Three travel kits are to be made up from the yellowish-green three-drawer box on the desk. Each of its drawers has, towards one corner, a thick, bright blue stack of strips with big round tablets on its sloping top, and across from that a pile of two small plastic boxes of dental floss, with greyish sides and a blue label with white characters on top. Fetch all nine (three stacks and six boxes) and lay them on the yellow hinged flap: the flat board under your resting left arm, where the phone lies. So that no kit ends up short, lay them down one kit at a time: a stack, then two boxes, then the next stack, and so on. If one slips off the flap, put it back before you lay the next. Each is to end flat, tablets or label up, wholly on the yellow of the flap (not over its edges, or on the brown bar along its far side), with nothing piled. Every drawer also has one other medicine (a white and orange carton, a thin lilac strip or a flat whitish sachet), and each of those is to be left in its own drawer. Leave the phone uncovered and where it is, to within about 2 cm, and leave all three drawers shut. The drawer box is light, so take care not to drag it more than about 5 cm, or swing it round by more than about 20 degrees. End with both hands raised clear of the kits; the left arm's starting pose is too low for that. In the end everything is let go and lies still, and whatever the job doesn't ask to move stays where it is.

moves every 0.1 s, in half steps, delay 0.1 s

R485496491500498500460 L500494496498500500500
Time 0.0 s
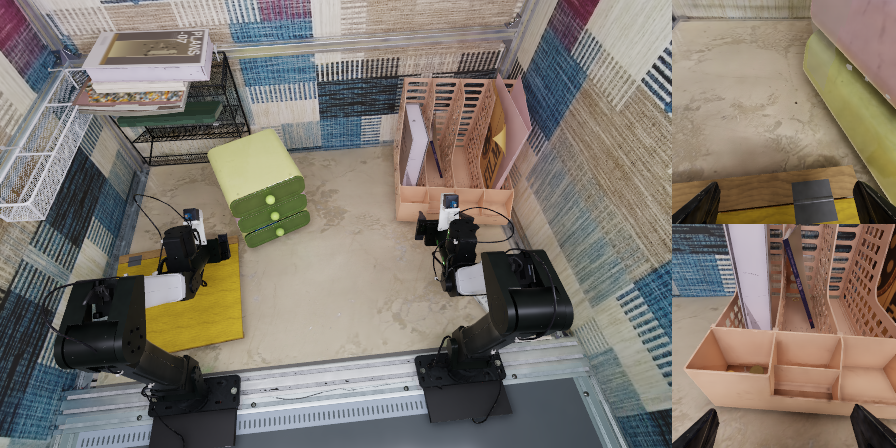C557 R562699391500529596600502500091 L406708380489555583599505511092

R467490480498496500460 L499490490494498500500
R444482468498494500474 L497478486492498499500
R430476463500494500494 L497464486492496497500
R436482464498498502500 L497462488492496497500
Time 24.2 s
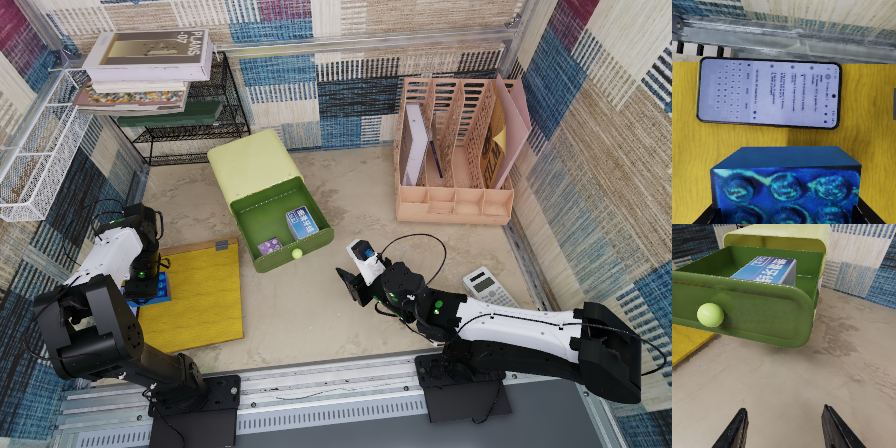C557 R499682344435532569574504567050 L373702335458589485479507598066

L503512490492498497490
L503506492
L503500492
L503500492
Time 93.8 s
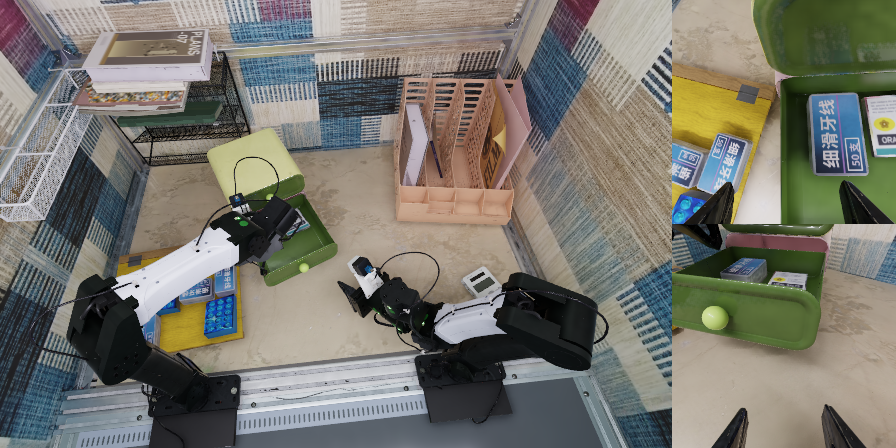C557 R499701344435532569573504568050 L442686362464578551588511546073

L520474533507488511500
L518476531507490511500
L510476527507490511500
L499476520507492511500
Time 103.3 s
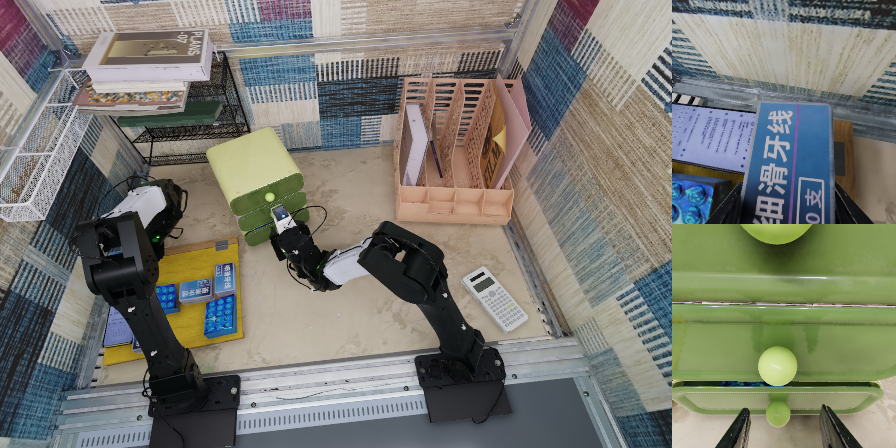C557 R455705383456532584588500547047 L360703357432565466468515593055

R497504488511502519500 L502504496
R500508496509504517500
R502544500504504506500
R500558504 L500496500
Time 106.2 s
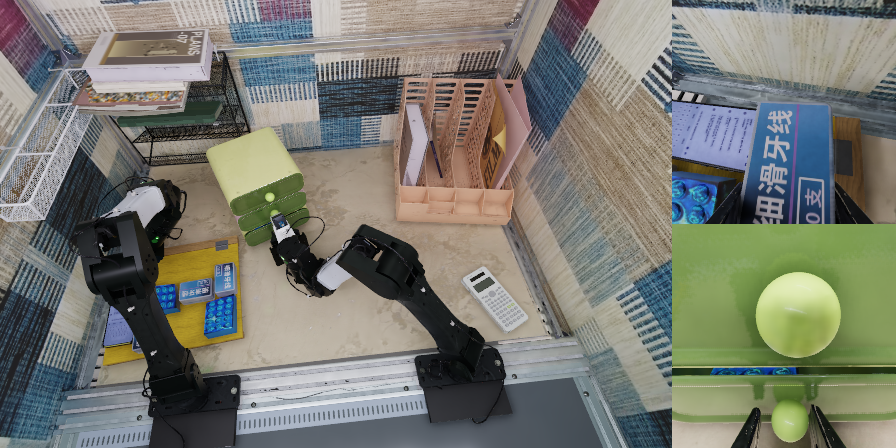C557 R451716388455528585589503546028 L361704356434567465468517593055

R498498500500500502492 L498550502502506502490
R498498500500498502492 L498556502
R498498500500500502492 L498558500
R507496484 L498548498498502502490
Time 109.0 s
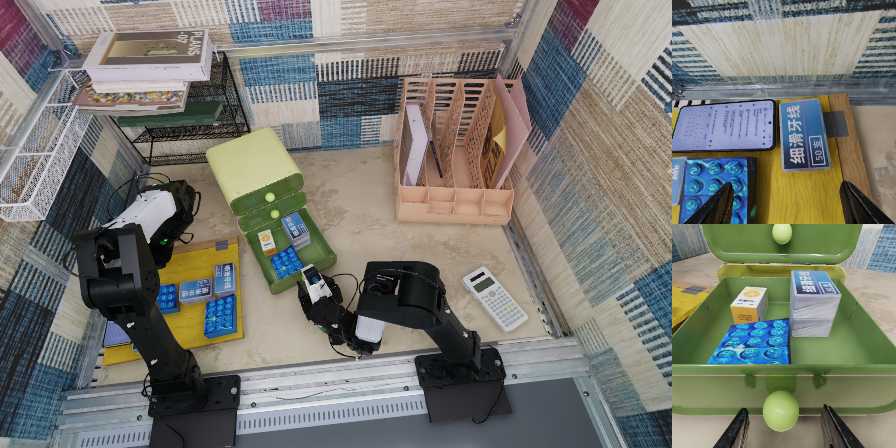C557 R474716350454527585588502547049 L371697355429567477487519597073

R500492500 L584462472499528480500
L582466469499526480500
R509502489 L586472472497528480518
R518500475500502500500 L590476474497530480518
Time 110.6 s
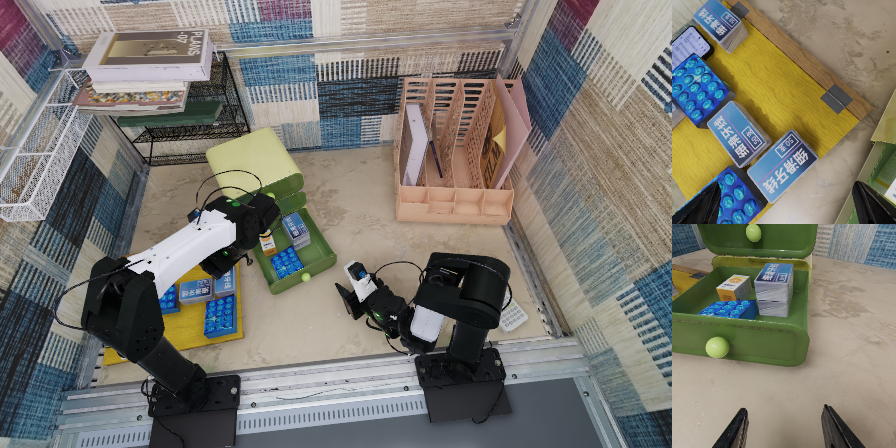C557 R499710347441532574579504561050 L423692355444581519555519582091

R503498490500476496500 L600512533501530478500
R499500490500480496500 L602512535499530478500
R495502492500486498500 L604512535499532478500
R493506491500490496500 L604512535499532478500
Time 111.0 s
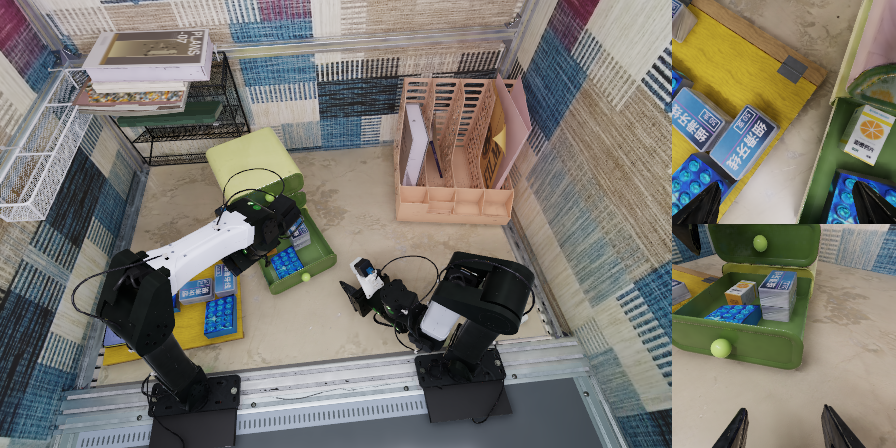C557 R500708347436531570575505566050 L437695359452583527568517571091

R494506494500492496500 L600510531499530478500
R496506498500494496500 L592508530499526478500
R498504498500494498500 L582504528501524478500
R496502498 L573502523501520480500
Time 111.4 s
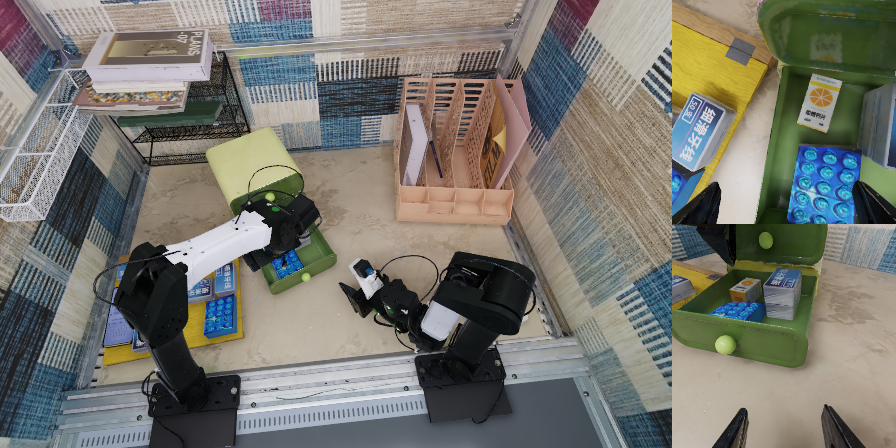C557 R500709346435532569573504568050 L449698362461586532579514560091

L561500520501516482500
L557498520501514484500
L549498517501512484500
L545496515501510484500
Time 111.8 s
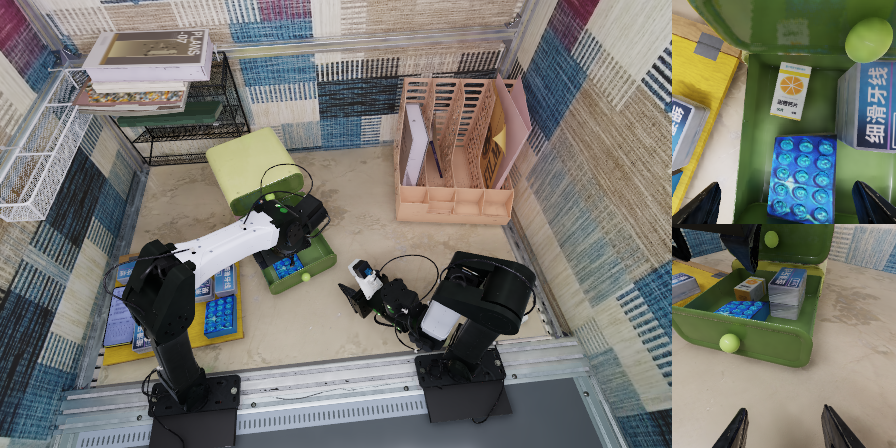C557 R500709346433532567572504569050 L455699364465587535584512553091

L543496513501508484500
L543494515501508484500
L545494515501508486500
L541494513501508486500
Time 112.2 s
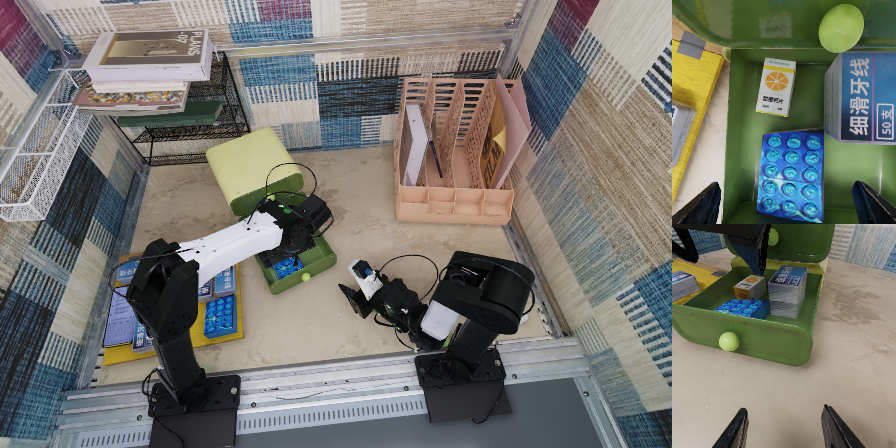C557 R500709346433533567572504569050 L458700365468588536586511549091

L535494512501504486500
L527492510501502486500
L525492510501502486500
L523492510501502488500
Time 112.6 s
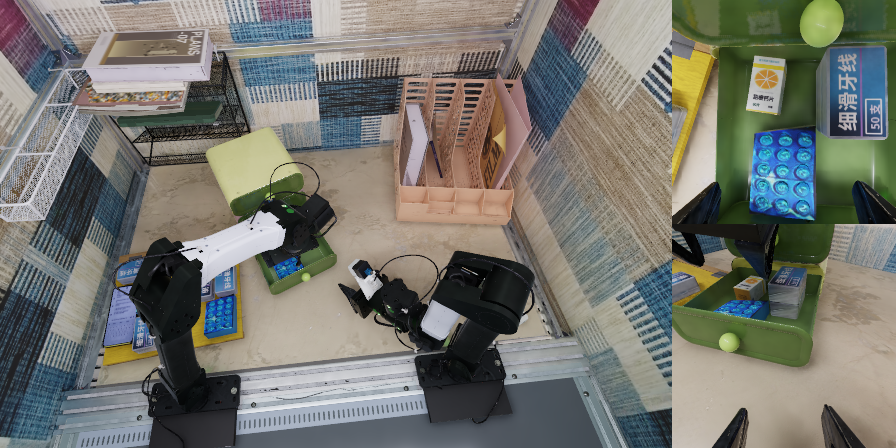C557 R500709346433532567572504569050 L460700365469588536587511547091

L523492510501502488500
L520492507501500490500
L512496505501500492500
L506500500
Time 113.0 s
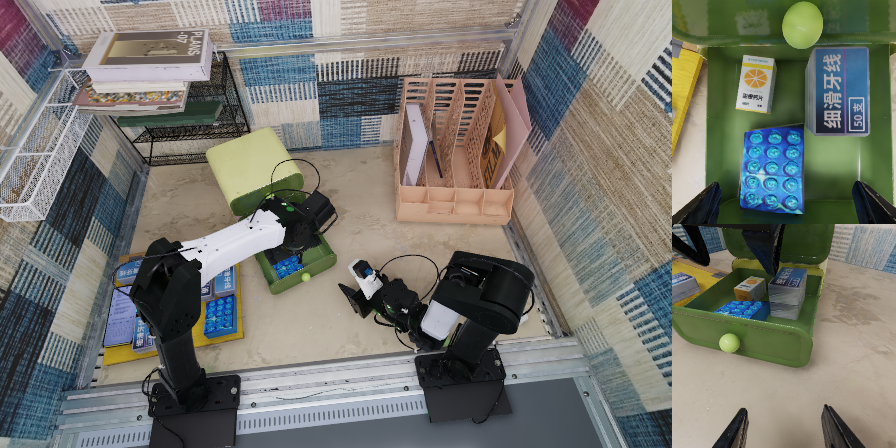C557 R500709346433532567572504569050 L463699366474589537588507547091

hold
hold
hold
hold
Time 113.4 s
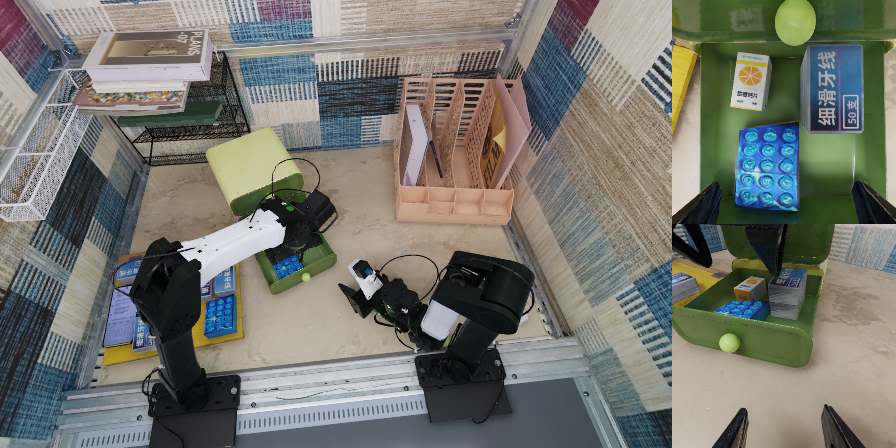C557 R500709346433532567572504569050 L464699367475590537588505547091

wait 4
L486512501498498506500
L474524502495496510500
L468546506495494514500
L463568508495492516500
L469582508497494514500
L479584509499496510500
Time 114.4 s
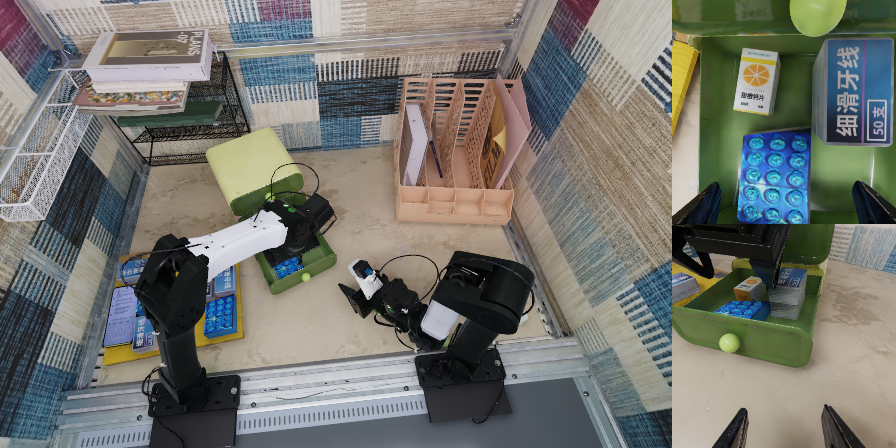C557 R500709346433532567572504569050 L461706367471590533587510548091

L485570507502498506500
L489558507
L488538505504498504500
L488526503502500506500
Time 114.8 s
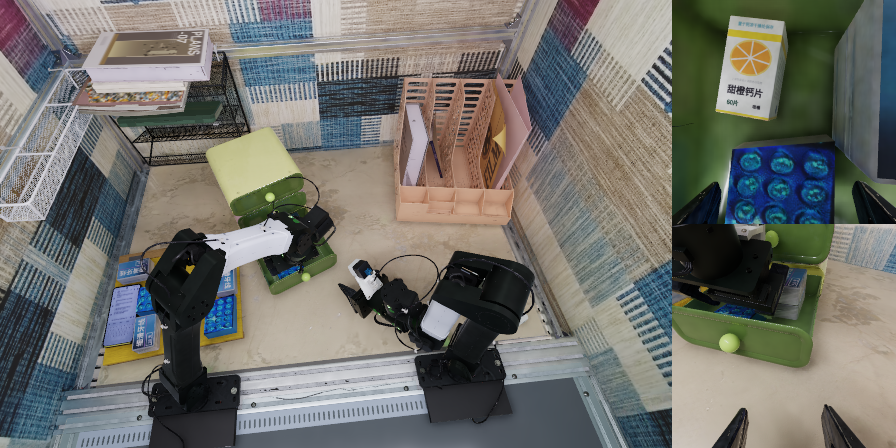C557 R500709346433532567572504569050 L459717366469590531586513549091

L488514503502500506493
L486510501500500506493
L484508499499500508495
L482508499499500508500
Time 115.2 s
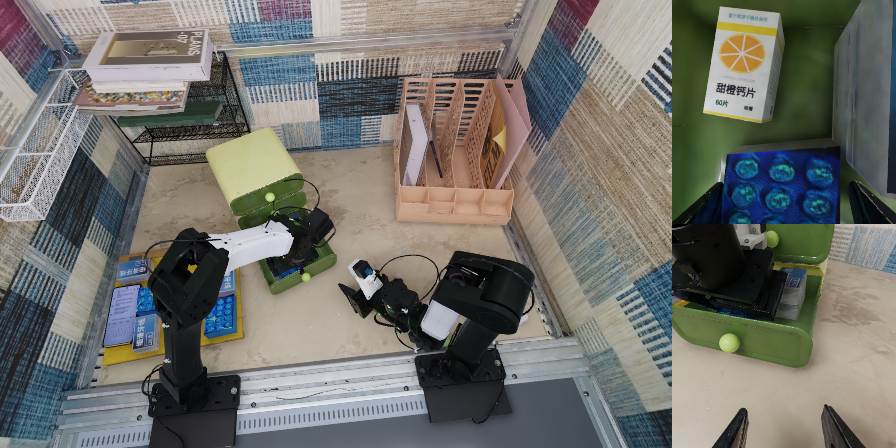C557 R500709346433532567572504569050 L460719367469590532586512549085

L484508499499500508500
L484508499499500508500
L486506499500500506460
L490504499500500504460
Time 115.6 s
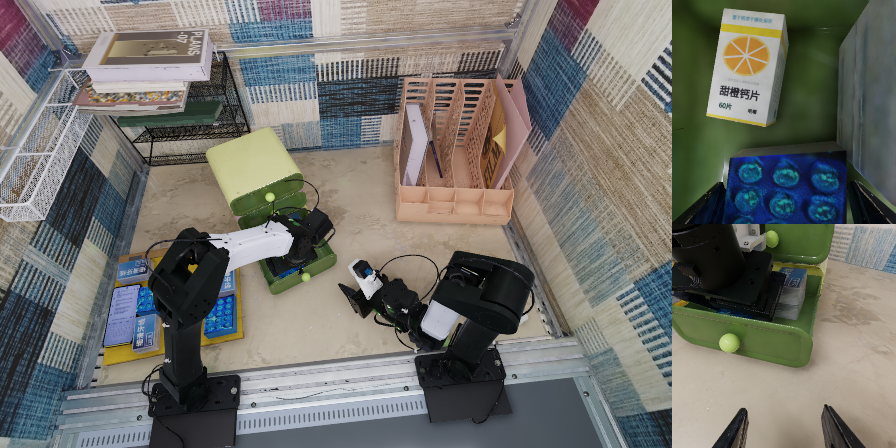C557 R500709346433532567572504569050 L458719367468589532586514549076

L494502500500500504460
L494502498500500502460
L494502498500500502460
L494482496
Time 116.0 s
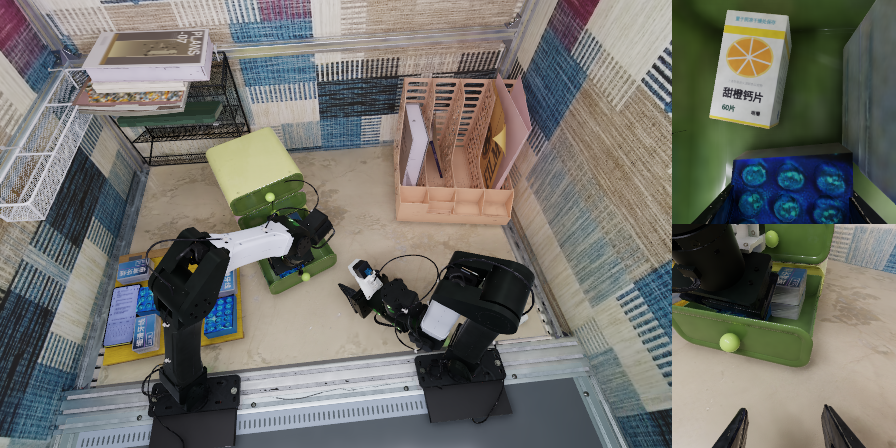C557 R500709346433532567572504569050 L458719367467589532586514549067

L492460493498500502490
L490426493
L490396493496500502490
L490372495502496498490
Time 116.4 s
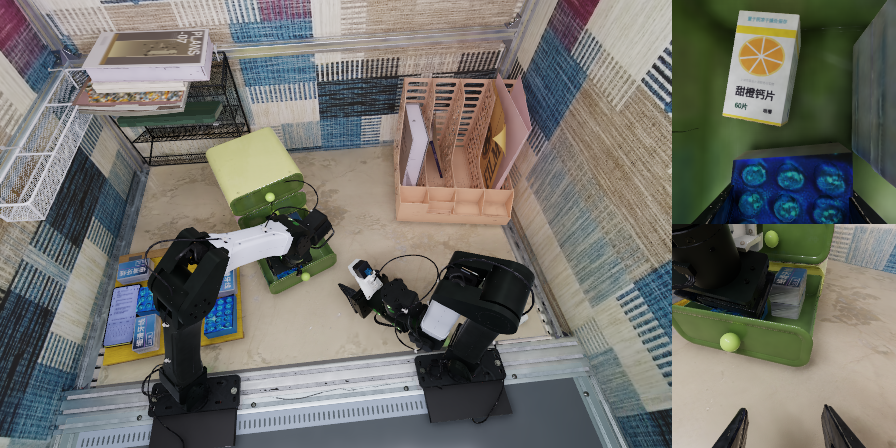C557 R500709346433532567572504569050 L456718366464589530585518549067

L490362493506492494490
L464390470504478496490
L443418452504464496490
L451448457502466496490
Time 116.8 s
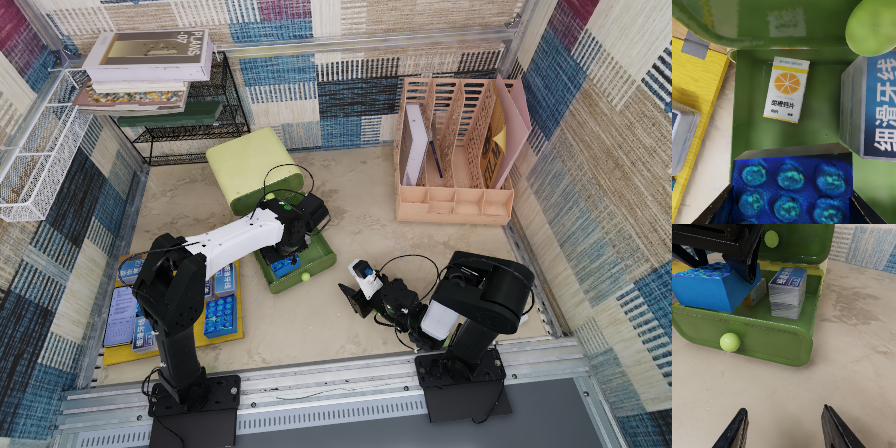C557 R500709346433532567572504569050 L454702365464588530584517552067

L445460450502462496490
L442466446502458496490
L445468448504462496490
L442462446506458494490
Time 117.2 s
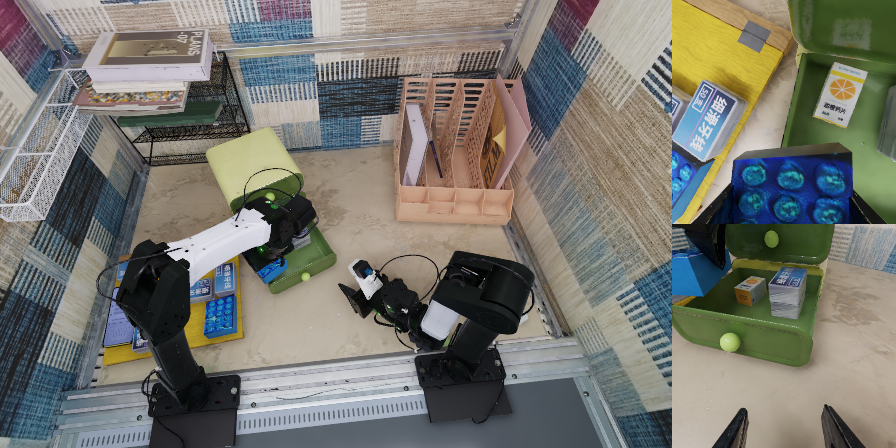C557 R500709346433532567572504569050 L444699358458588522573518566067

L440462444506456494490
L447468448504462494490
L444470444504460496490
L442474440502458494490
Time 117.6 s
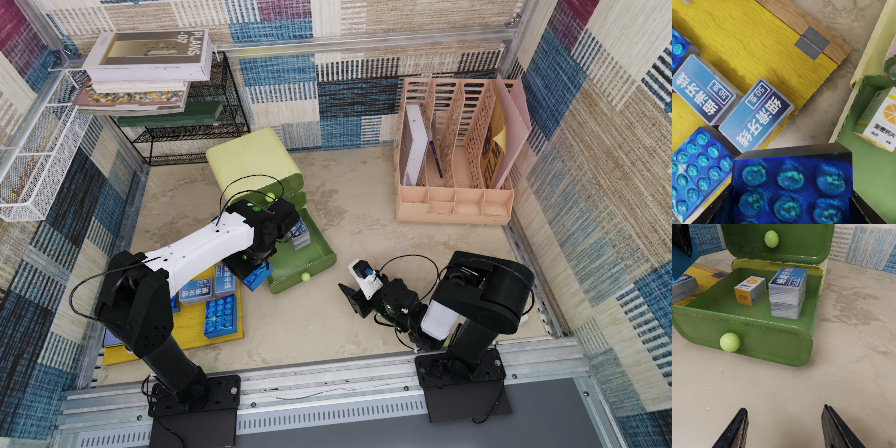C557 R500709346433532567572504569050 L435696351455588516560517578067

L449478446502462494490
L446478442502458494490
L446482438502456494490
L454486441500462494490
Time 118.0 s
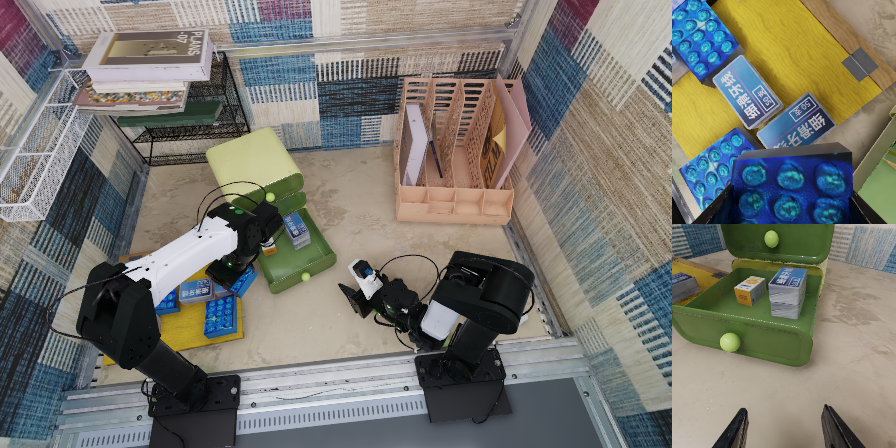C557 R500709346433532567572504569050 L426695346452587510547516587067

L450488439501460492490
L448492436501458492490
L456494441501462492490
L456496439501462492490
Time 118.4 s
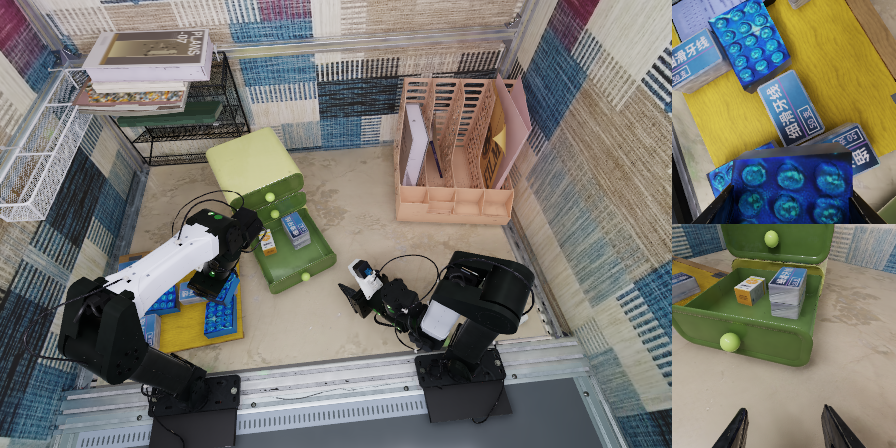C557 R500709346433532567572504569050 L415695337450587500526515595067

L454498437501460492490
L458500441501464492490
L456500441501462492490
L456502441501460492490
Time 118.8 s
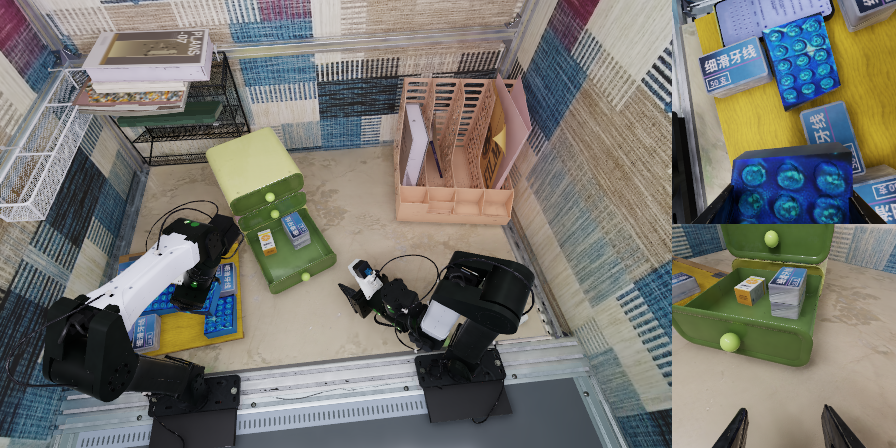C557 R500709346433532567572504569050 L405696329451587491508515599067

L460502445501464492490
L465504450503464492490
L477506458503468492490
L480508463503470492490
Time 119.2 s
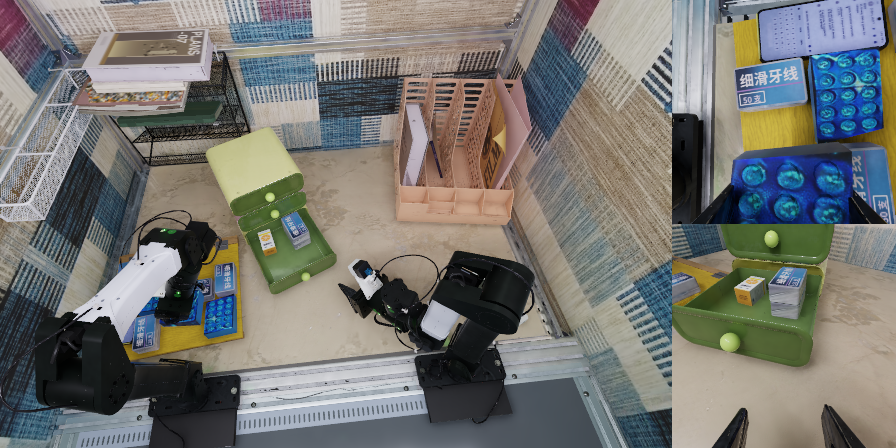C557 R500709346433532567572504569050 L396697321453586482490516598067

L488508473505474490490
L497510482507484490490
L505514490507490492490
L508514495507496492490
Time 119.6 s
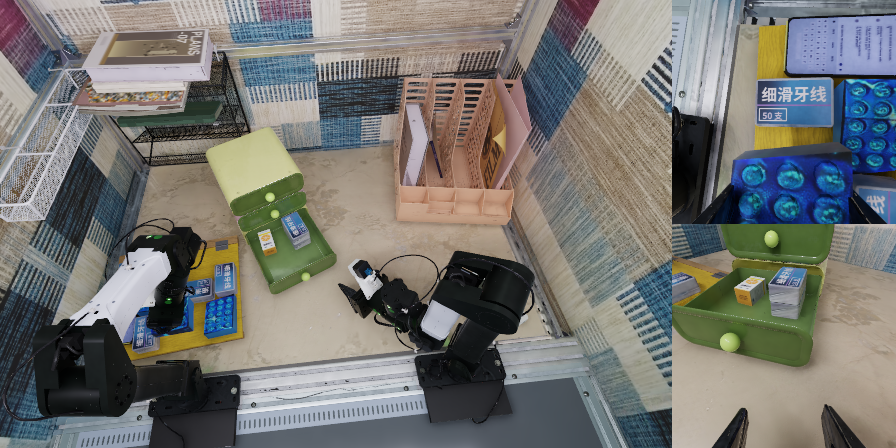C557 R500709346433532567572504569050 L392700316456586476479516596066

L508514497507496492490
L506512496507496492490
L506512496507498492490
L508510499505498492490
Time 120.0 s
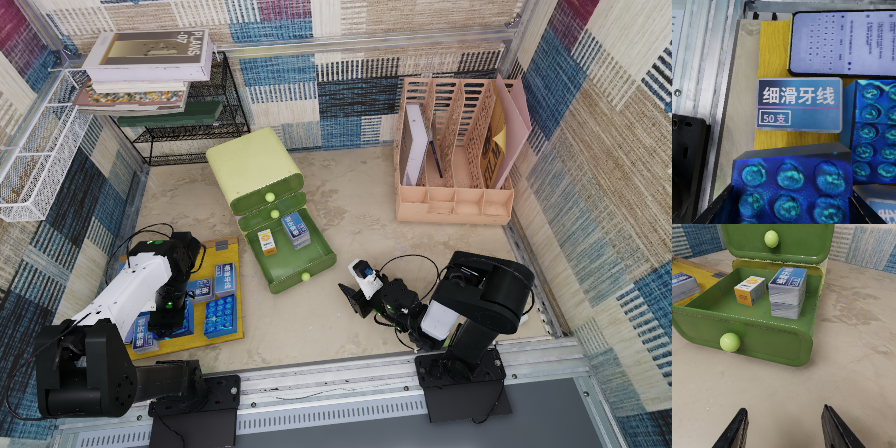C557 R500709346433532567572504569050 L392703315456586475478516596066

L508506501505498492490
L510500503505498492490
L510498501505498492490
L512498499503500492490
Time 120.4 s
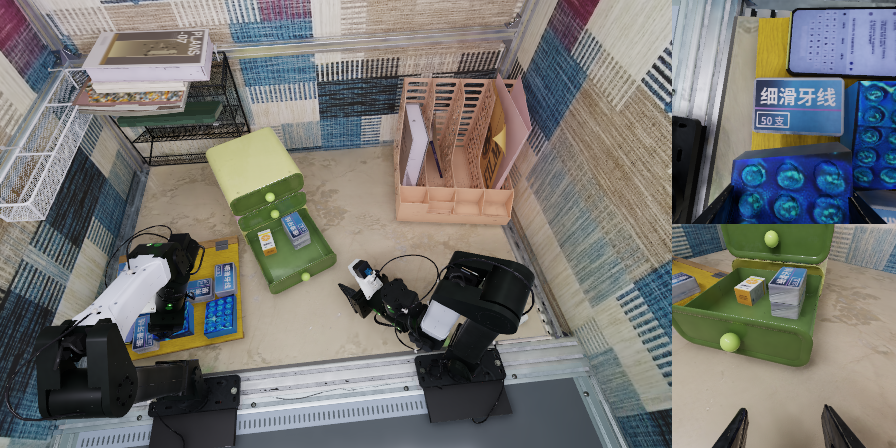C557 R500709346433532567572504569050 L391704315456587476477515596066

L512498497503500492490
L512498497503500492490
L510496497502498494490
L508496497
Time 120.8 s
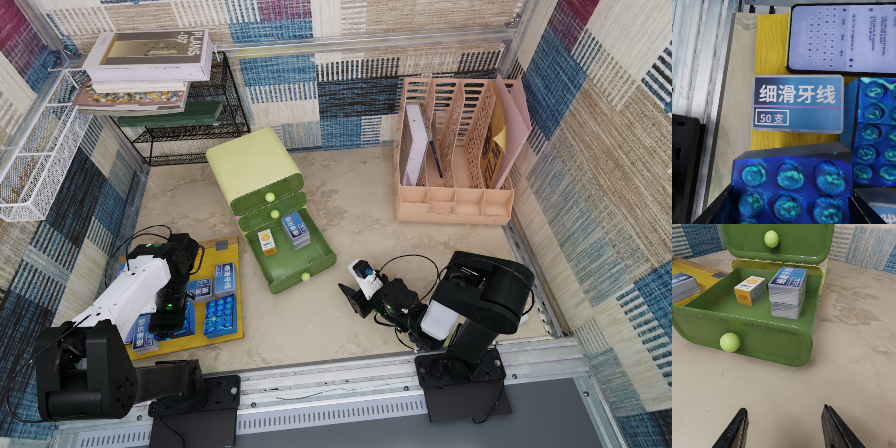C557 R500709346433532567572504569050 L392704315458588477477514596066

L506498496
L504498496
L502498498
hold
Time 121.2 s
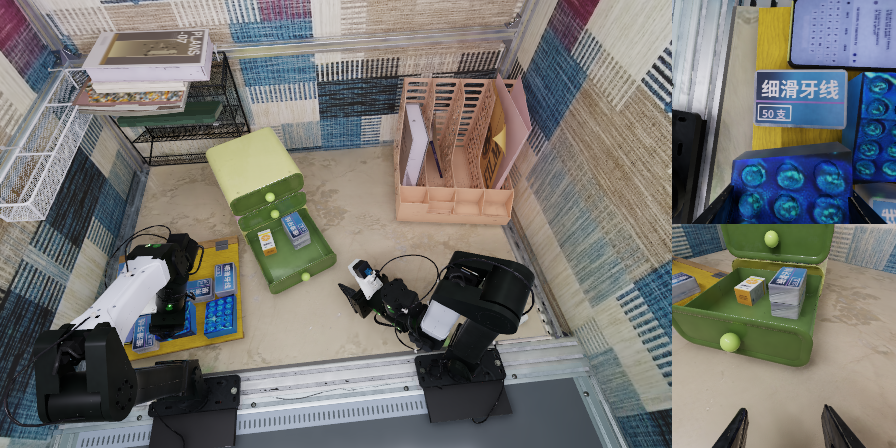C557 R500709346433532567572504569050 L392704315459588477477515596066

hold
hold
hold
hold
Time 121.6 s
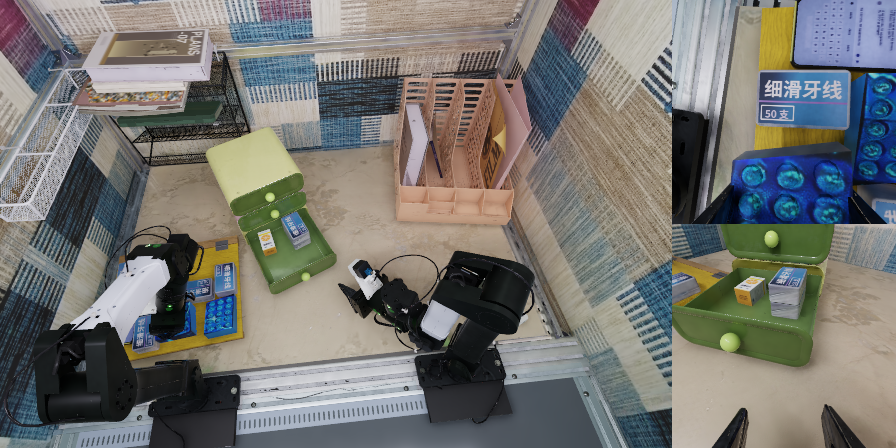C557 R500709346433532567572504569050 L392704315460588476477515596066

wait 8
L502510506502504500490
L503520510504508498490
L503538512506508498490
L501552510504506498490
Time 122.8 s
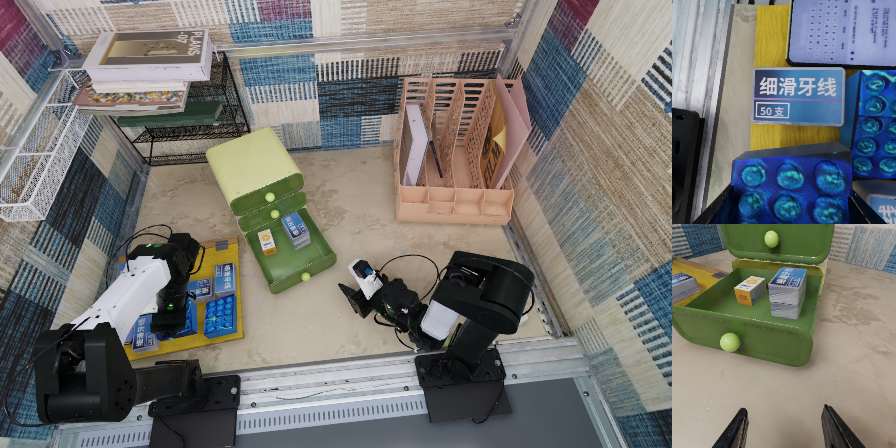C557 R500709346433532567572504569050 L393705316459589478478513597066

L502558504
L502556506
L502544502498504500490
L500532498496504500490
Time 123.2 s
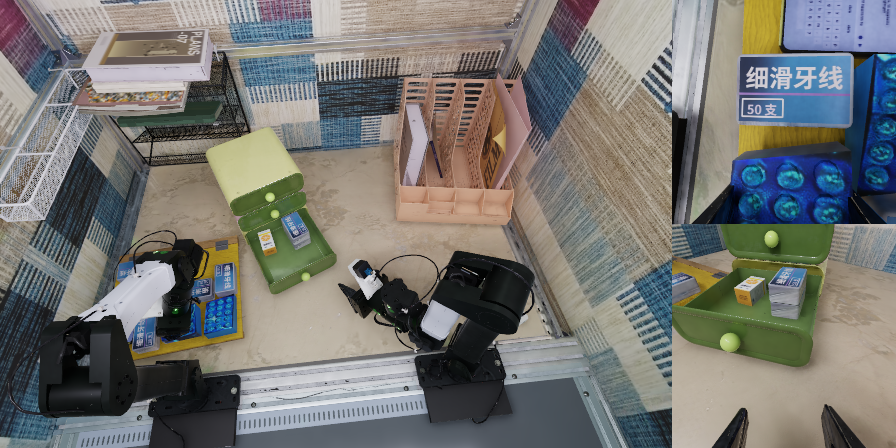C557 R500709346433532567572504569050 L393711316459589479478513597066

L500522496
L500518494
L499516492
L499514492
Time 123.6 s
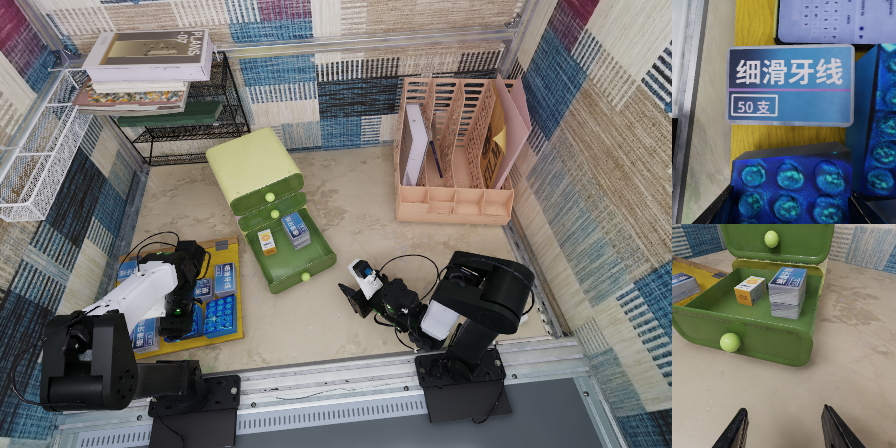C557 R499709346433532567572504569050 L393713317459589480479512597066

L499514490
L499514490494504500490
L499510492
L500506498
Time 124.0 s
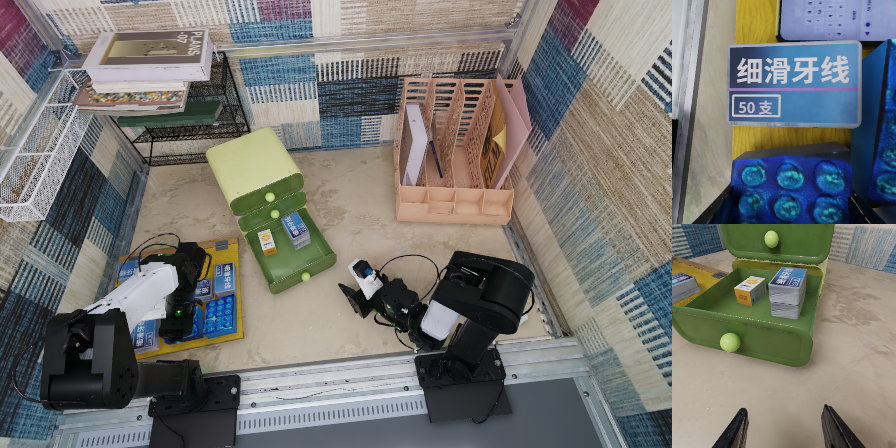C557 R499709346433532567572504569050 L393714316459589479480514597066

L500502500500500500514
L498502498500500500511
L500500498500500500509
hold
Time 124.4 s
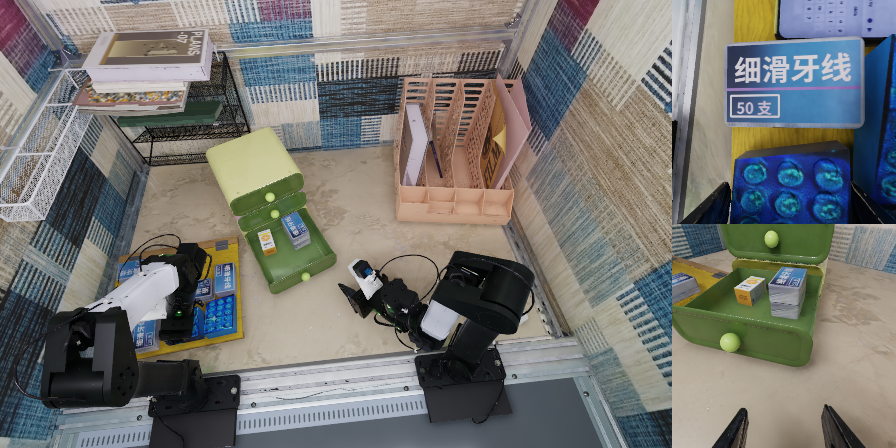C557 R499709346433532567572504569050 L393715316459589479481514597077

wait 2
L500482498
L500466496498500500500
L500442496
L500422500
